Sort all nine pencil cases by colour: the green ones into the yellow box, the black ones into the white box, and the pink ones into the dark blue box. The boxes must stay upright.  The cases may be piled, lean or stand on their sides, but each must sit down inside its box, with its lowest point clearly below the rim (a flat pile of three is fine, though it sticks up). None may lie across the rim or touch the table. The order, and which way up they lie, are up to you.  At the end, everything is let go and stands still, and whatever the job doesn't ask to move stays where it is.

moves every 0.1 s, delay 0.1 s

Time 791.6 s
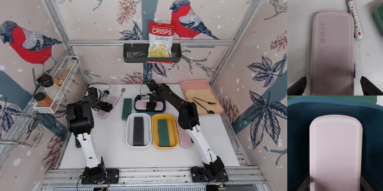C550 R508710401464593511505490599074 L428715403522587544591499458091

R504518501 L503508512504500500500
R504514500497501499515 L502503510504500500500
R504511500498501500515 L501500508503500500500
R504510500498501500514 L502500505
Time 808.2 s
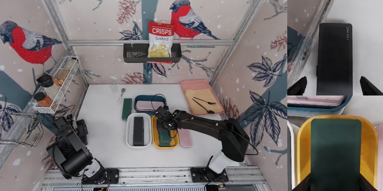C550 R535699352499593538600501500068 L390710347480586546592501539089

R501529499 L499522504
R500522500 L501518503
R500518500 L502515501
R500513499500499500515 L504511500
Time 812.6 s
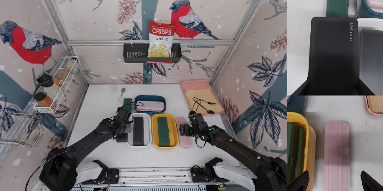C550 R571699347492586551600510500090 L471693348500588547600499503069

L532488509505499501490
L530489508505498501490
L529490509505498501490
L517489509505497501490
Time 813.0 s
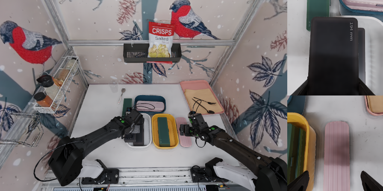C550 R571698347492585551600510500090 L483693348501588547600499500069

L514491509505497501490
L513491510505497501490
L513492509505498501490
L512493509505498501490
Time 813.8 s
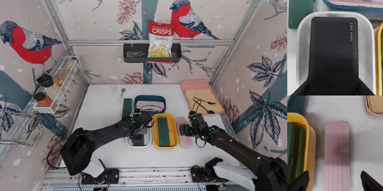C550 R571698347492585551600510500090 L492696348501589546600500499069

L502493511506497500490
L502496510505498501490
L501498509505498501490
L499498508505498502490
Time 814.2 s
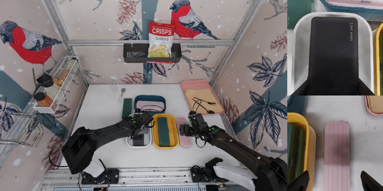C550 R571698347492585551600510500090 L493697349501588547600498500069

L498497507505498502490
L496497506504498502490
L495497505504498502490
L494497504503498503490
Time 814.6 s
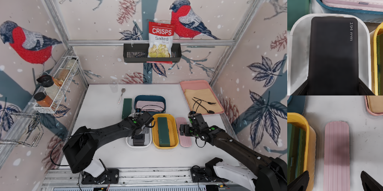C550 R571698347492585551600510500090 L494697350502588548600497500069

L494497504503498503490
L494496504503498503490
L495497504503499503490
L496497503
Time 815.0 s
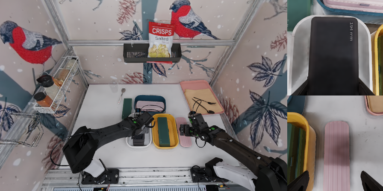C550 R572699347492586551600510500090 L493697351501587550600499501069

L498498502
L499498501
hold
hold
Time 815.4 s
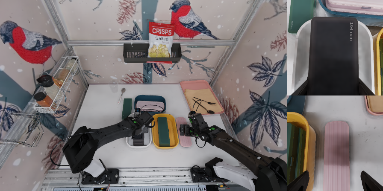C550 R572699347492586551600510500090 L493697351499586551600500502069

hold
L500503499
L501507499499500500490
L501511499
L501515499
L501515499
L501512499
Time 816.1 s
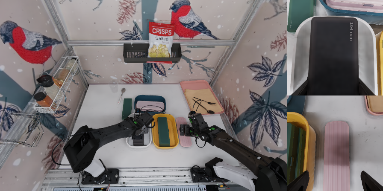C550 R572699347492586551600510500090 L492699351498587550600501502069

L502507500500500498516
L502505500500500498516
L502503500500500499515
L501503499
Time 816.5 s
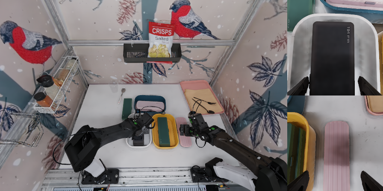C550 R572699347492586551600510500090 L493700351499586551600500502083

L500499498499500500508
L500494498499500500508
L499483500499500500505
L498473503
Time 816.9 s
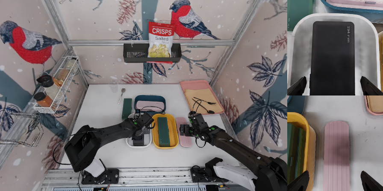C550 R572699347492586551600510500090 L492700351498587550600502502091

L494469514
L487471522499500498500
L480481529496501497500
L481489530493503496500
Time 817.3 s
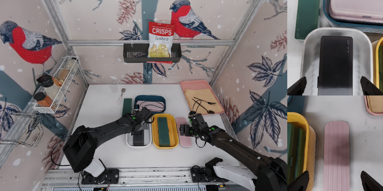C550 R572699347492586551600510500090 L488692358497586551600500505091

L484496530491505495500
L488500530489506495500
L489503530488507495500
L490503530488507494500
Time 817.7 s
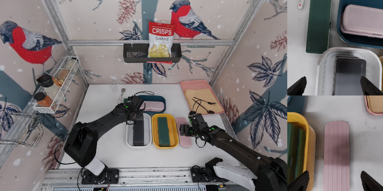C550 R572699347492586551600510500090 L481690370499590544600498507091

L490502529489507493500
L490502529489507493500
L490503528489507493500
L490503527489507493500
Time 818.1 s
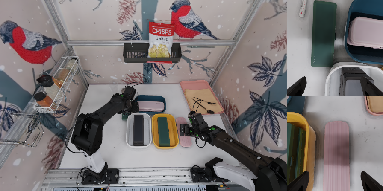C550 R572699347492586551600510500090 L475691382504593536600494505091

L491505524489506493500
L492505521489506493500
L497504510492505494500
L498506507493505495500
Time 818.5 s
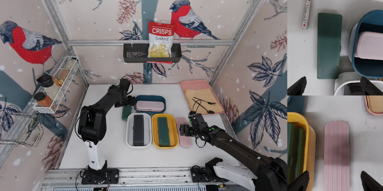C550 R572699347492586551600510500090 L469692392507595529600491504091

L499506506493505495500
L500505509494504495500
L499508509495503495500
L499509505496502496500
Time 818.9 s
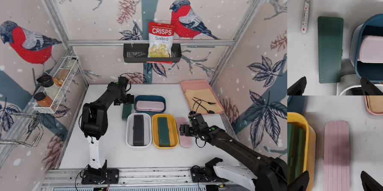C550 R572699347492586551600510500090 L468693395509596525599490502091

L500508505497502496500
L502506504498502496500
L502505504498502496500
L503506504499501496500
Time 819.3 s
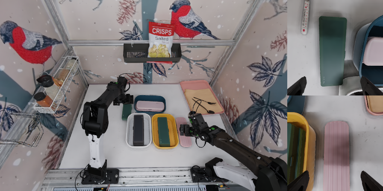C550 R572699347492586551600510500090 L467696395509597523599490502091

L503507504499501496500
L503508504499501496500
L503510504499501496500
L503509503499501496500
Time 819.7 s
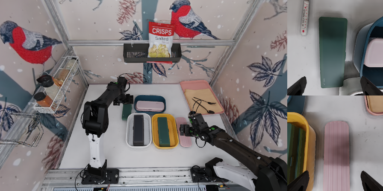C550 R572699347492586551600510500090 L467697396509597523599490502091

L503507502499501496500
L503506501499501496500
L503506500498501497500
L503506499498501497500
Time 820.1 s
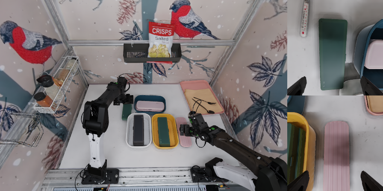C550 R572699347492586551600510500090 L467697397510597524599489502091

L503505499498501497500
L502503499
hold
hold
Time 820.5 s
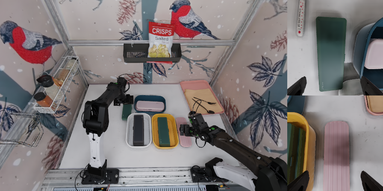C550 R572699347492586551600510500090 L468698397513597522599487501091

hold
hold
hold
L500507501
L501513502
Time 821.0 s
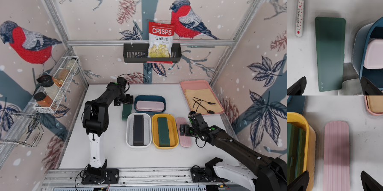C550 R572699347492586551600510500090 L468698397513597522599486501091

L501523503
L501531505
L502531506
L502529508
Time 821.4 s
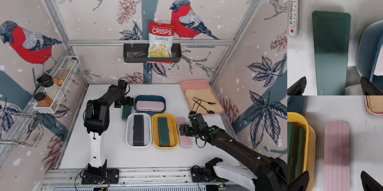C550 R572699347492586551600510500090 L468708397513597520599487501091

L501522509503500499500
L501517509503500499500
L501512508503500499500
L500509507
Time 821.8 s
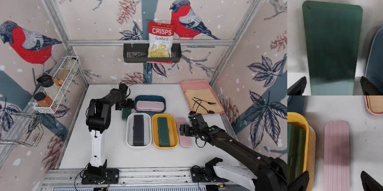C550 R572699347492586551600510500090 L468715398513597521599486501091

L500505505
L500502503
L500501502
hold
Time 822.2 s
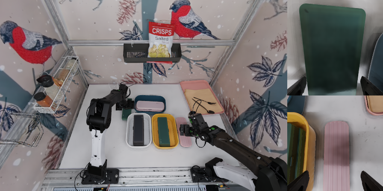C550 R572699347492586551600510500090 L468716399514597522599486501091

hold
hold
L499500500500500500460
L499500500500500500460
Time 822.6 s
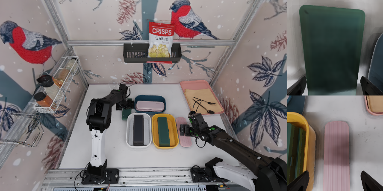C550 R572699347492586551600510500090 L468716399514597522599486501073

L499500500500500500460
L500500500500500500460
L500500500500500500460
L500500500500500501460
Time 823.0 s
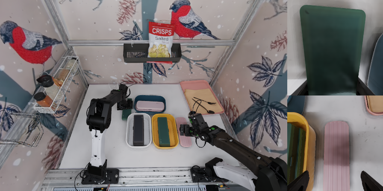C550 R572699347492586551600510500090 L468716399514596522599486501069

L499495501
L498490501
L496479503
L495468505
L495455506
L496448506
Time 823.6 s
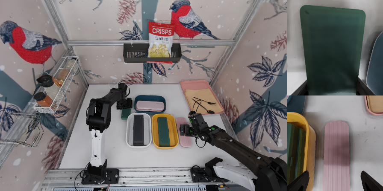C550 R572699347492586551600510500090 L467712400513597521599486501069

L498445501
L499442498
L507443491
L514444485
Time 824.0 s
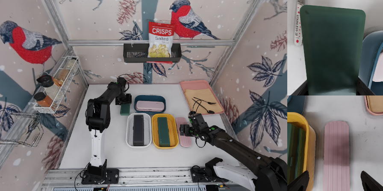C550 R572699347492586551600510500090 L467701402513597520599487501069

L523450477
L531454474
L535461473504499499490
L534469472503498499490
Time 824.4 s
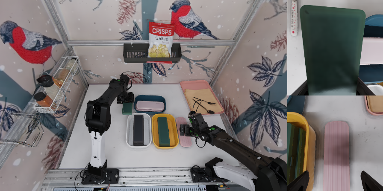C550 R572699347492586551600510500090 L476692395515597520599486498069

L531477471502496500490
L531480473503496501490
L531481473504496500490
L532479475505496500490
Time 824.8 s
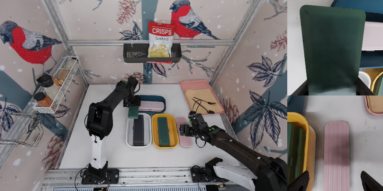C550 R572699347492586551600510500090 L487692385514598516599486498069

L532478478506495499490
L532478480506495499490
L532480479506495499490
L531481478506495499490
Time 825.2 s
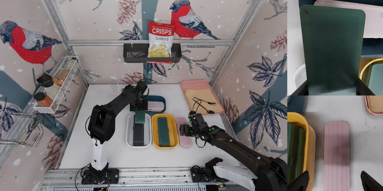C550 R572699347492586551600510500090 L498691377513598516599487498069

L531481477506495499490
L531480478506495498490
L532481479506495498490
L531482479506495498490
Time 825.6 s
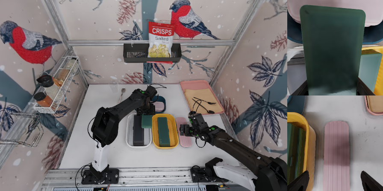C550 R572699347492586551600510500090 L509691368513598517599487497069

L531483478505495498490
L532484478505495498490
L532486480505495498490
L532487481505495499490
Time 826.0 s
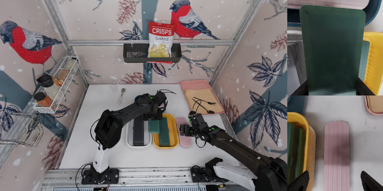C550 R572699347492586551600510500090 L520691359513598517599487497069

L531490484505495499490
L529494486504495499490
L517495492503495500490
L515496494503495500490
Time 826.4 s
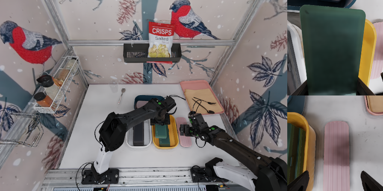C550 R572699347492586551600510500090 L529692352514597518599486498069

L514495495504495500490
L513495496504496500490
L513497495504497500490
L512497498504497499490
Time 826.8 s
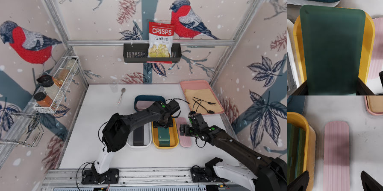C550 R572699347492586551600510500090 L533693350513598518599487499069

L511497500504497499490
L509495502504497499490
L507496502504498499490
L506497503505498499490
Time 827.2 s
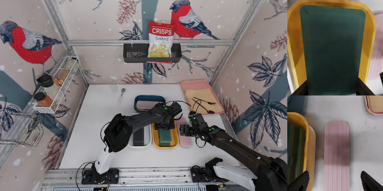C550 R572699347492586551600510500090 L534695349512598518599487500069

L506498503505498498490
L505500502504498499490
L503502501503498500490
L502499501503498500490
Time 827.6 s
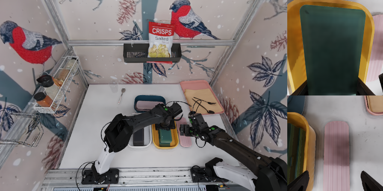C550 R572699347492586551600510500090 L535696349514597519599486500069

L501499501503498500490
L500498500503498501490
L501497500503499501490
L501496500503499501490
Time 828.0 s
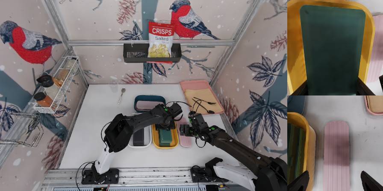C550 R572699347492586551600510500090 L536697349514597519599486501069

L501496501503499501490
L501496501
L500496501
L500496502
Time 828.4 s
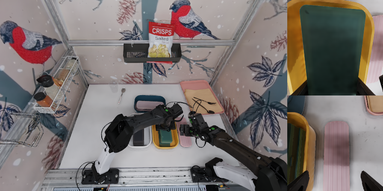C550 R572699347492586551600510500090 L536697349513597521599487501069

L500497501
L501497501
L501497500
L501497500
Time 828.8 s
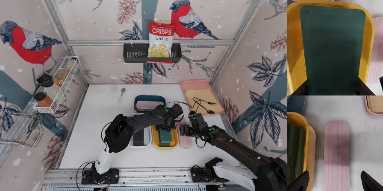C550 R572699347492586551600510500090 L536697349513597522599487501069

L501498500
hold
hold
hold
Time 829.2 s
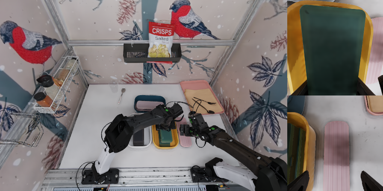C550 R572699347492586551600510500090 L536696350513597522599487501069

hold
R500506503
R499512505
R499520508
R500524510501499499500
R499522513
R498518514503499501500
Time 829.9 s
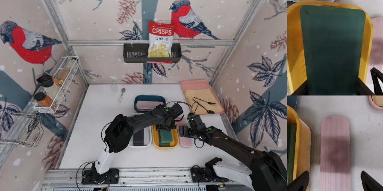C550 R572707347494587549600508499090 L536696350513597522599487501069

R497515515504499501500 L500503499
R497514514504499502500 L500507499
R497513512503499502500 L500511498
R497511511503499502500 L499515498
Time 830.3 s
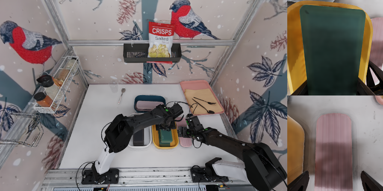C550 R572712350494587550600507499090 L536696350513597523599486501069

R497509510503499502500 L498516498
R497508508502499502500 L499514499
R498507507 L500510500499500499516
R498506506 L499509499499500500516
